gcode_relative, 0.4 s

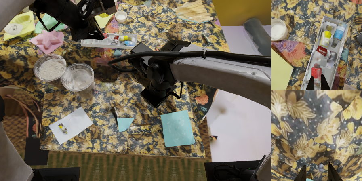R 260 -47 20, -3 -2 -100, 68 -74 -1, 33. L 433 131 160, 14 -53 -84, -97 -26 0, 9. Camera 71 40 562, 39 -3 -92, -3 -100 2

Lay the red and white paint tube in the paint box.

T1 G91 G1 X-1.4 Y-0.7 Z-2.4 A0.0 B0.1 C-0.2 S33.3
T2 G91 G1 X-0.2 Y-0.2 Z-0.6 A0.1 B0.0 C0.3 S23.4
